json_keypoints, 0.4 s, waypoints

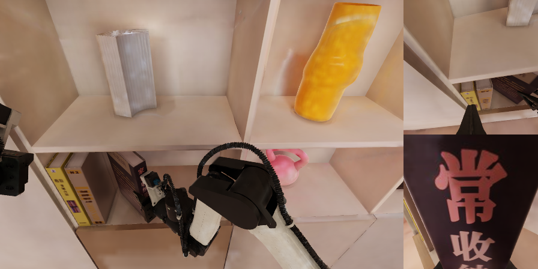R 351 129 131, 69 72 -7, 72 -69 0, 39. L 250 306 367, 90 -1 -45, -8 -99 -15, 0. Camera -75 -16 663, 80 -7 -60, -6 -100 3
{"right": {"points": [267.8, 42.7, 139.0, 329.6, 149.5, 131.1, 372.4, 108.2, 131.1]}, "left": {"points": [142.4, 306.5, 420.4, 249.0, 295.9, 365.5, 250.6, 315.6, 368.5]}}

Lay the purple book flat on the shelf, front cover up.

{"right": {"points": [265.8, 30.8, 168.0, 336.3, 130.2, 171.4, 366.0, 100.1, 171.7]}, "left": {"points": [142.8, 306.2, 419.6, 251.6, 297.2, 368.8, 253.0, 316.9, 372.0]}}
